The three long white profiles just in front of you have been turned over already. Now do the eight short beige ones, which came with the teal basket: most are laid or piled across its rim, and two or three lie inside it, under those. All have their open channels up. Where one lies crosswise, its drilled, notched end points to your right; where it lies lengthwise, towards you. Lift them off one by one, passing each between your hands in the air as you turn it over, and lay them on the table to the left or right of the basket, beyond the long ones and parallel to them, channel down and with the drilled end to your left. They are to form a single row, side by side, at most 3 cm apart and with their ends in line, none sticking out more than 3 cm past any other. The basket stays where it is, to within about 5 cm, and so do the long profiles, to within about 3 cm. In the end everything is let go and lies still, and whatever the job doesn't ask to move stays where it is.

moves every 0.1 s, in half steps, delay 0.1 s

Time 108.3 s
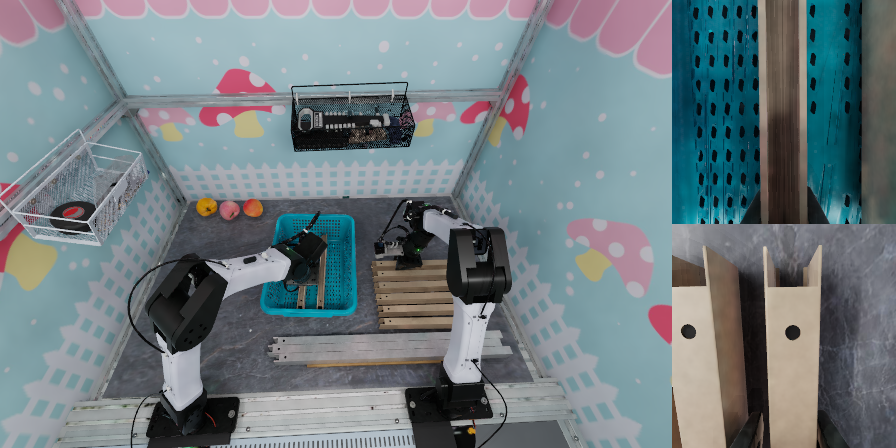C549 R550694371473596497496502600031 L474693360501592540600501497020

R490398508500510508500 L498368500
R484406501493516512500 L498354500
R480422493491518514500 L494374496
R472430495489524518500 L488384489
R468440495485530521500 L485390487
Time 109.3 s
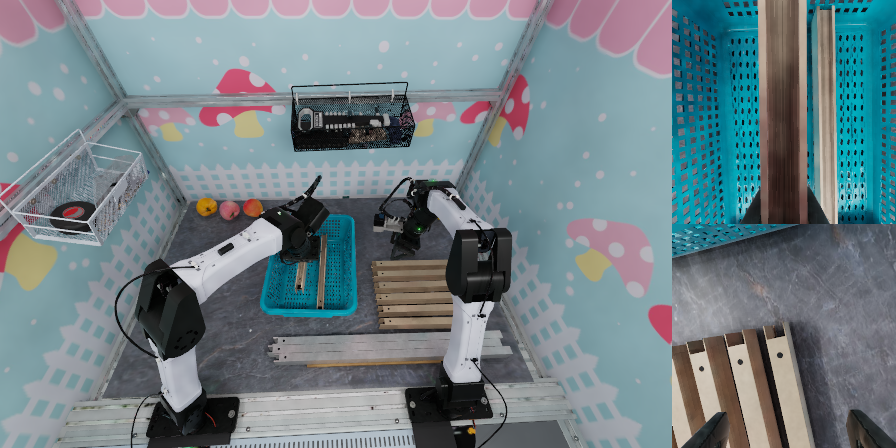C549 R542674374456590494520517596077 L476663361504592539600497496020

R450442506470542537508 L498418492512482455490
R450440508470542539500 L502428496512482451490
R450440508470542541500 L510436500512482449490
R450440508470542541500 L518436505513484447490
R451438510470540541500 L522432505513486445490
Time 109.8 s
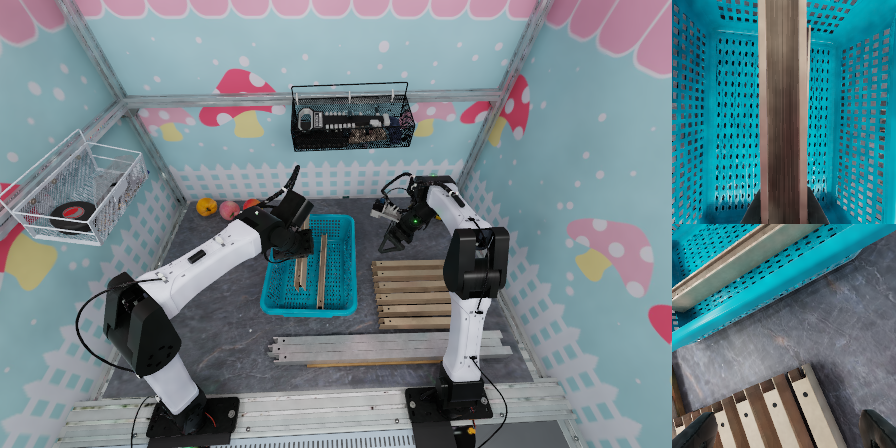C549 R534667375438578492537539584084 L476656359523587543596473503020

R451434514470540541500 L522426507515486441490
R451432516470540541500 L522422507515488441490
R449430518472538543500 L522418507515488439490
R449428520474538543500 L526416509515490439490
R449426518474536543500 L526414509513492439490
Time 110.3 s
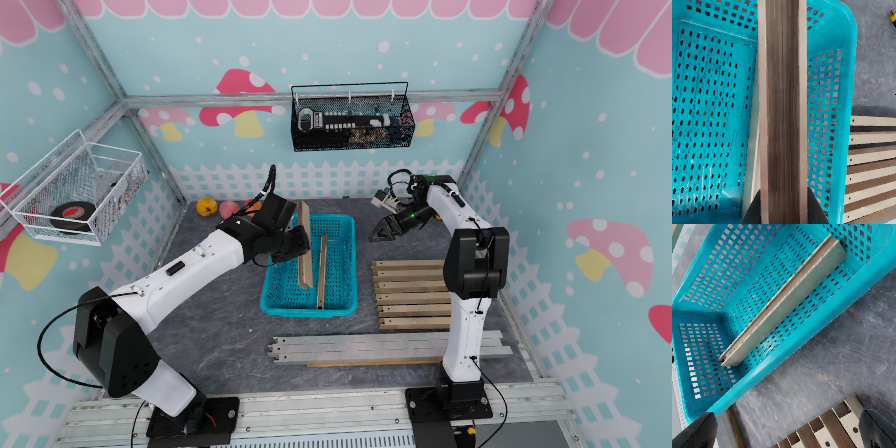C549 R526660377422562494545563563084 L479652359544577547584447509020

R449420516474536543500 L526412509513494439490
R447406516480534543500 L526410509513494439490
R445396515482532543500 L524408505511496438490
R447394518484532543500 L524406505511498436490
R449396522482532543500 L524402505509498436490
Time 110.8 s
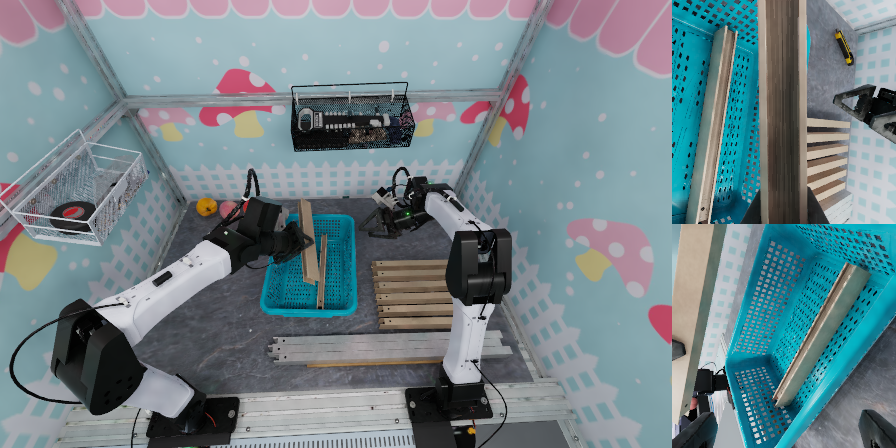C549 R518654378410544501542584534084 L482647359563561549564424512020

R449398522480530543500 L524402503509500436490
R449394526482530543500 L524398501509500436490
R451390528484528543500 L524396499509502436490
R453386528484528541500 L522394499507502436490
R455380528486528541500 L520392499507502436490
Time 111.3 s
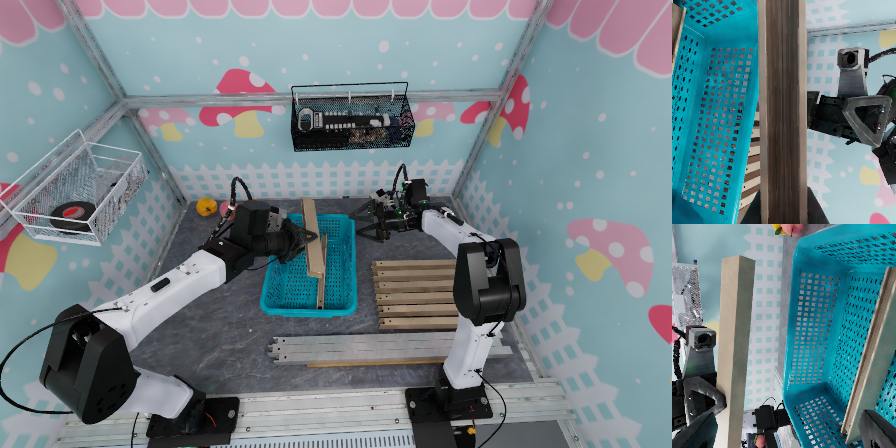C549 R510648379405528512528596503084 L486642359577541548538409516020

R455378524484528539500 L518390497505502438490
R457378524484530539500 L516390495503504438490
R467386522493526532500 L510394494504504448490
R479396519501522526500 L506406496506502456490
R489404514505518520500 L502418496508502466490
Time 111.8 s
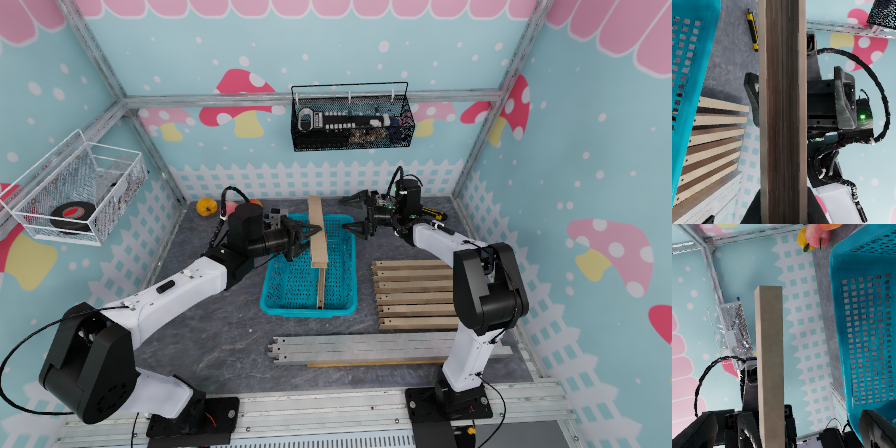C549 R502640382404516521511597479084 L489635360586521547512403521020

R492414510507516518500 L502428494507502470490
R492420504511512515500 L500436494507502476490
R496428500516510511500 L498444496509502482490
R498432498520508509500 L496450496509500486490
R502434498522506507500 L496454496509500488490
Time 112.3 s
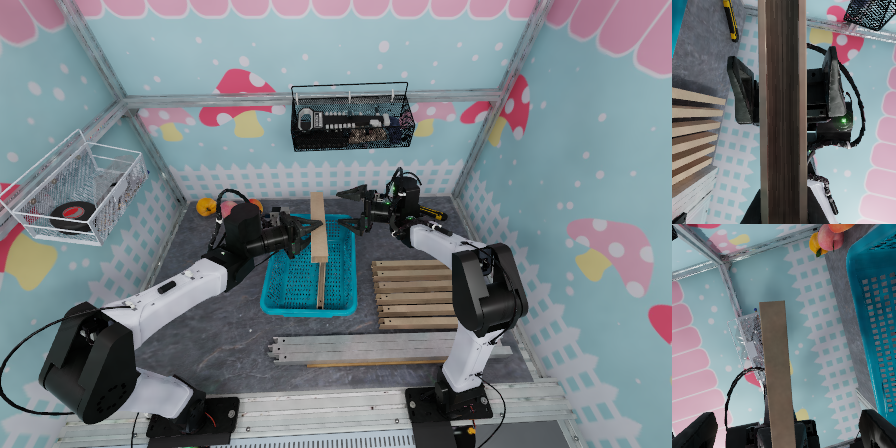C549 R500637384404513525505596471084 L490631360588514546504403522020

R502436496524504507500 L496458496509500488490
R500436496524504507500 L496458496510500490490
R500436496524504505500 L494462496508500492490
R500444496522504505500 L494468496508500494490
R500460498518502503500 L496474496506500496490
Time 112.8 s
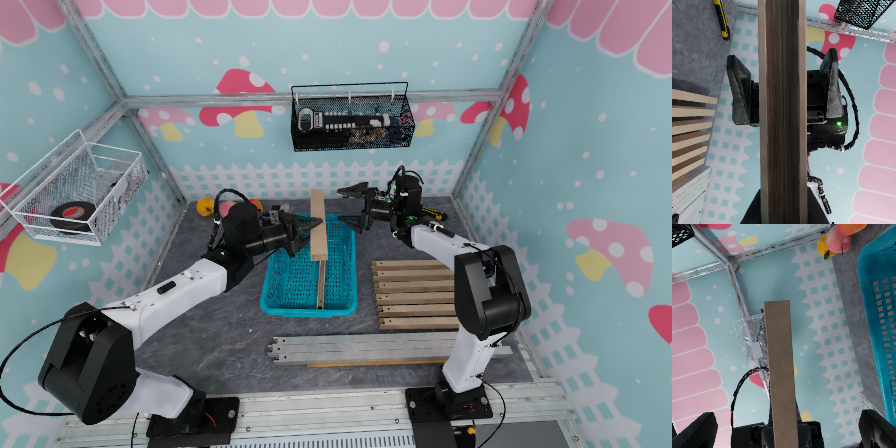C549 R500631383404509527503597477084 L490628360588510546501402520020

R500482502510500502500 L498482498
L500494500
R500504504
R500506504
R500508504
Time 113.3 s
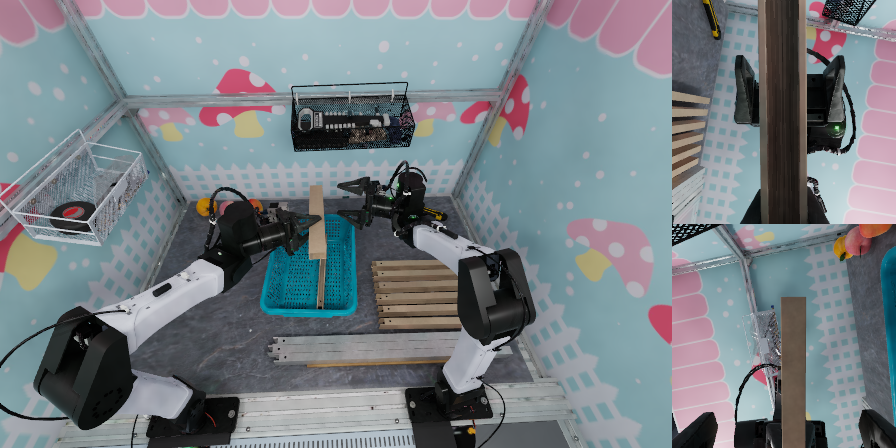C549 R500628383404507528501598482084 L490626359588508546499402518020

R500508502
R500506502
R500506502
R500506502
R500506502
R500506504
R486506501498498500500
R470506501500494500500
R444500495500490502500
R426496491500488502500
R428492491502492502500
R438490495
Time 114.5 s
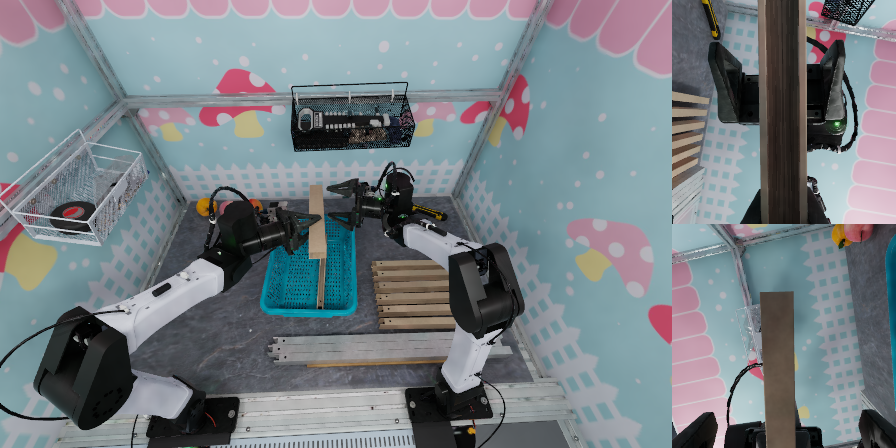C549 R490630382402507521503598481084 L490625359588508546499402518020

R466492500
R486492507
R498494508
R500494508
R500492506500504502460
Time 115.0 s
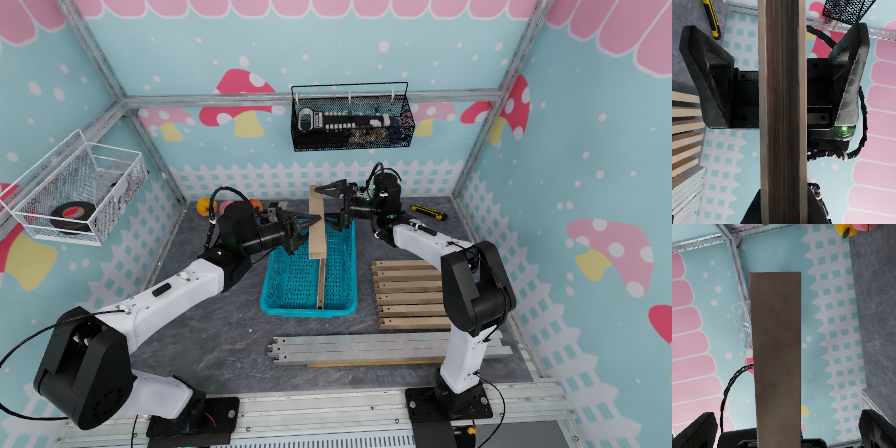C549 R485630381402507521503598481084 L490625359588508546499402518020

R500492506500504502460
R500494504500502502460
R498494502502502502460
R498496502502500500464
R498500500500500500482
